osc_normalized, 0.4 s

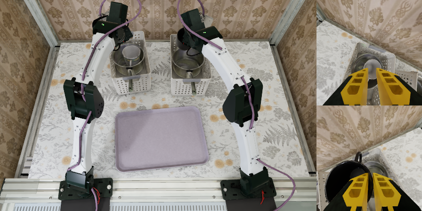R 567 -126 208, 70 -14 -70, -36 -91 -18, 9. L 583 194 210, 66 8 -75, 41 -87 27, 16. Camera -161 28 956, 48 0 -88, 0 -100 0

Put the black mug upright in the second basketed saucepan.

[-0.004, -0.008, -0.308, -0.042, 0.138, -0.002, 1.00, 0.000, 0.000, 0.000, 0.000, 0.000, 0.000, 0.67]
